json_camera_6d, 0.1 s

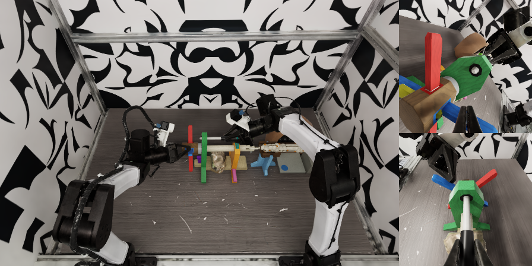R 104 18 858, -88 31 36, -1 -77 64, 15. L -46 59 849, 89 -16 44, 44 -1 -90, 0. Camera 882, 0 -63 -78
{"right": {"position": [0.104, 0.018, 0.858], "rotation": [-0.476, -0.559, -0.679, -0.006, -0.770, 0.638], "gripper": 0.015}, "left": {"position": [-0.046, 0.059, 0.849], "rotation": [-0.151, -0.987, -0.061, 0.440, -0.012, -0.898], "gripper": 0.000}}

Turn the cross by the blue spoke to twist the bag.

{"right": {"position": [0.104, 0.015, 0.860], "rotation": [-0.477, -0.550, -0.686, 0.003, -0.781, 0.624], "gripper": 0.000}, "left": {"position": [-0.036, 0.101, 0.853], "rotation": [-0.175, -0.983, -0.062, 0.405, -0.015, -0.914], "gripper": 0.000}}
